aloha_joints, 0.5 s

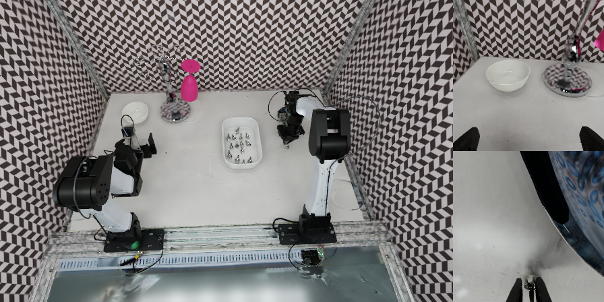R joints 0 123 90 -57 0 -11, 398 -301 25, -1 1 -100, 20 -98 -1, 14. L joints 0 91 13 68 -3 -2, 372 317 122, 98 6 -19, 7 -100 3, 91. Camera -184 -2 891, 53 -3 -85, -4 -100 1
[0.000, 1.587, 0.230, 1.184, -0.060, -0.032, 1.00, 0.006, 2.144, 1.563, -0.989, -0.003, -0.193, 0.16]

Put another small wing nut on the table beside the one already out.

[0.000, 1.587, 0.230, 1.184, -0.060, -0.032, 1.00, 0.100, 2.102, 1.860, -1.299, 0.000, -0.112, 0.14]
